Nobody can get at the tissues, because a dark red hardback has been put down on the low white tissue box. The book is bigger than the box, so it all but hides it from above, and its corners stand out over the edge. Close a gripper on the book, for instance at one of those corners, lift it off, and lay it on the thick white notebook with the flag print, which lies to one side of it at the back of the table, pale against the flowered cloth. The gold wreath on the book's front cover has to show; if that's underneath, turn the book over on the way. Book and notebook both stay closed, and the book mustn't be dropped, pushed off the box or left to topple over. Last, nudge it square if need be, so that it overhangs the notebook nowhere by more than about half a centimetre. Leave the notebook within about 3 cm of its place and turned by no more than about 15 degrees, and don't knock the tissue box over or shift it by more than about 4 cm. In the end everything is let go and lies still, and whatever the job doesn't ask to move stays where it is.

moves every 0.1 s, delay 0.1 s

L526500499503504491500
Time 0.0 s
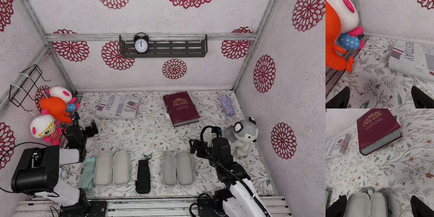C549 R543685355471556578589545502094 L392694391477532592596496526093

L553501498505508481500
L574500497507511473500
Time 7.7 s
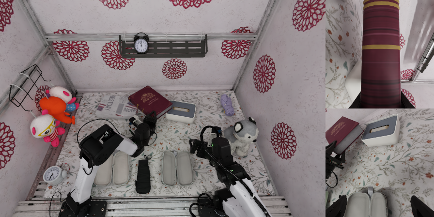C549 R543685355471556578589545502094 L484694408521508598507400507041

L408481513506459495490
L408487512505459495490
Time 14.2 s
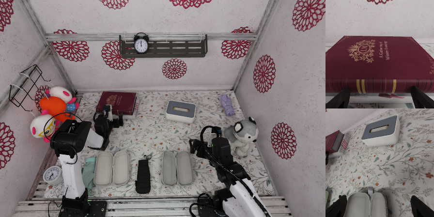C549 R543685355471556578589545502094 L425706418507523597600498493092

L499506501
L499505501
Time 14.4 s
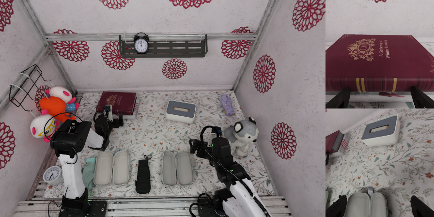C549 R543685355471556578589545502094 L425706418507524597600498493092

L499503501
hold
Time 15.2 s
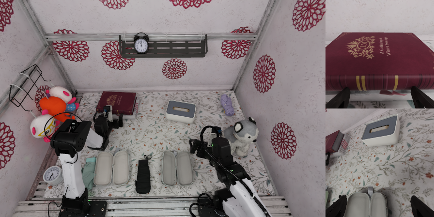C549 R543685355471556578589545502094 L425710416508527596600498492092

L497461462495500500500
L497442465495500500500
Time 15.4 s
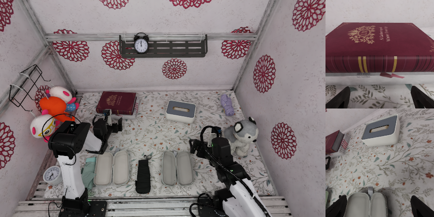C549 R543685355471556578589545502094 L424709411508531595600499492092

L497445464491500500500
L498479470488500501500
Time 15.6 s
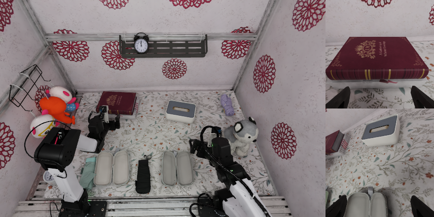C549 R543685355471556578589545502094 L424694408509527596600499491092

L498509477486499501500
L498528484487499501500
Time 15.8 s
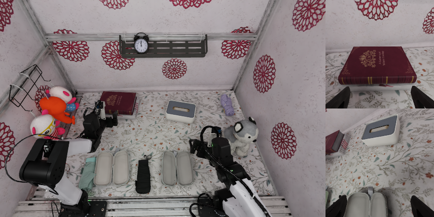C549 R543685355471556578589545502094 L424686404509528596600499491092

L499525488490499500500
L499516491494499500500
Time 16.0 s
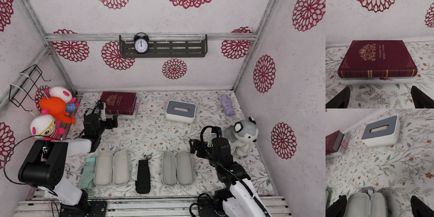C549 R543685355471556578589545502094 L424689403509533594600499491092

L500512492496499500500
L499508494497499500500
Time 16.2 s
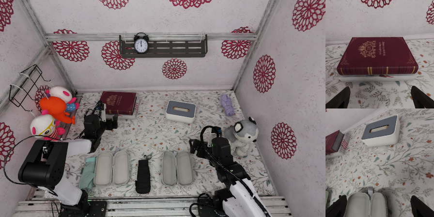C549 R543685355471556578589545502094 L424691402509536593600499491092

L499503496
L498499499
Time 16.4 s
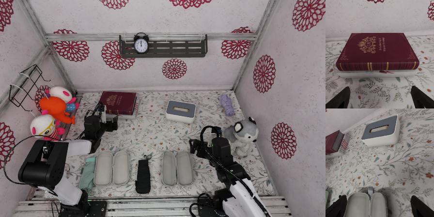C549 R543685355471556578589545502094 L423693401508538592600499491092

L499497500
L499496500
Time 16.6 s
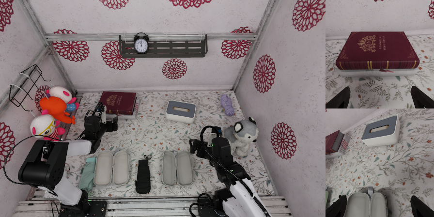C549 R543685355471556578589545502094 L423693401508539592600499491092

L499496501
L499496501
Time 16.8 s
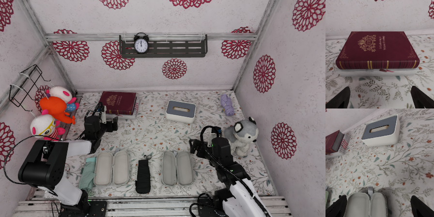C549 R543685355471556578589545502094 L423693401508539592600499492092

L500495501
L500496501
L500496501
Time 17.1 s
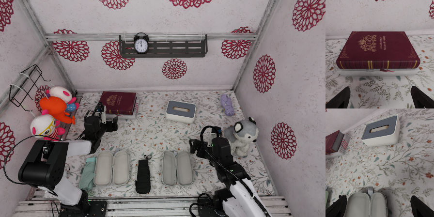C549 R543685355471556578589545502094 L423694401508539592600499492092

L500496501
L501496500
L501496500
L500496501
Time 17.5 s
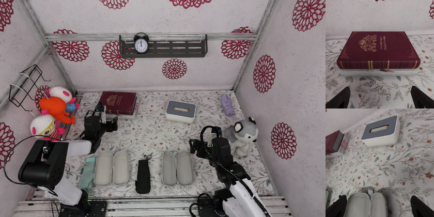C549 R543685355471556578589545502094 L423693401508539592600499492092

L501498501
L501499500
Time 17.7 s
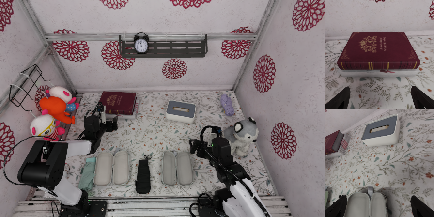C549 R543685355471556578589545502094 L423693401508538592600499492092

hold
hold
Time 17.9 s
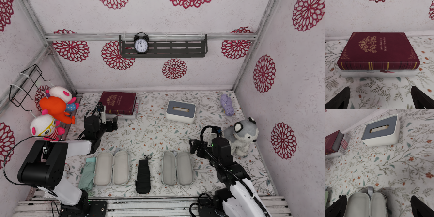C549 R543685355471556578589545502094 L423693401508538592600499492092

hold
hold
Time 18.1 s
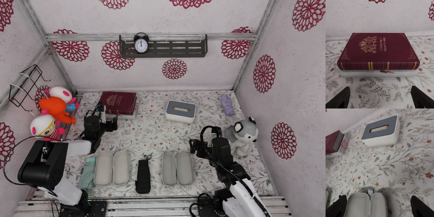C549 R543685355471556578589545502094 L423692401508538592600499492092

hold
hold
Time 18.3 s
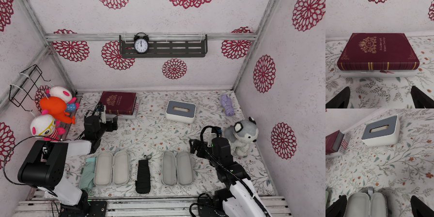C549 R543685355471556578589545502094 L423692401508538592600499492092

hold
hold
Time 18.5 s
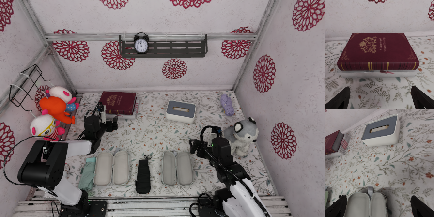C549 R543685355471556578589545502094 L423692401508538592600499492092

hold
hold
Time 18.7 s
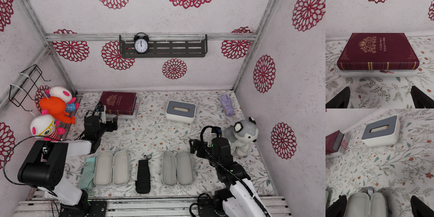C549 R543685355471556578589545502094 L423693401508538592600499492092

hold
hold
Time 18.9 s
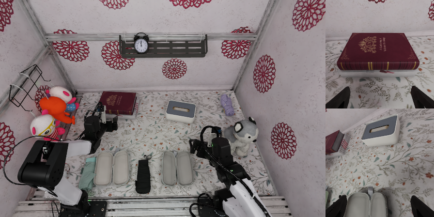C549 R543685355471556578589545502094 L423693401508538592600499492092

hold
hold
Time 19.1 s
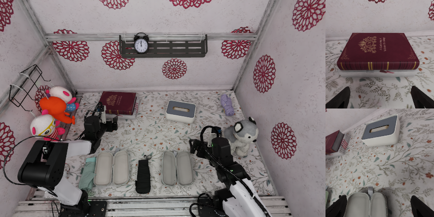C549 R543685355471556578589545502094 L423693401508538592600499492092

done
